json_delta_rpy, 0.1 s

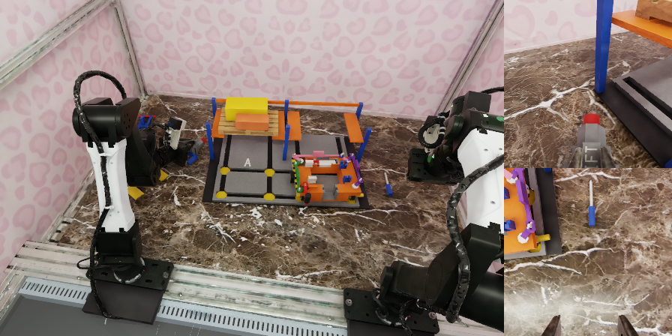R 239 -347 209, 41 -1 -91, -1 -100 1, 41. L 433 280 51, 87 -42 -27, -43 -90 0, 14. Camera -278 -32 746, 67 10 -74, 15 -99 0

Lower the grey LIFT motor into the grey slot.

{"right": {"grip": 0.44}, "left": {"position": {"x": 2.9, "y": 4.3, "z": 7.0}, "rotation": {"roll": 0.1, "pitch": 2.4, "yaw": 1.4}, "grip": 0.00}}
